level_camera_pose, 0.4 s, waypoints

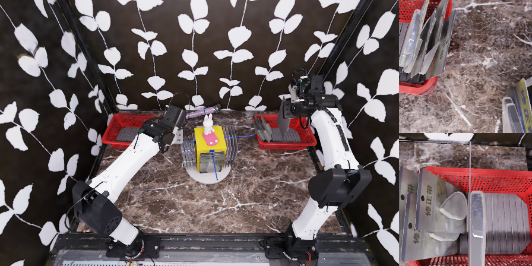R 391 581 596, 8 76 64, 100 -9 -2, 2. L -119 627 504, -12 75 66, 99 9 7, 19. Camera 874, 1 78 63, 100 -1 0
R598645399508576564600491498002 L470657376488575566599509507019

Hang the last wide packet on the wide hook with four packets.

R591644371499575566600500500000 L459658391492574567599514497020
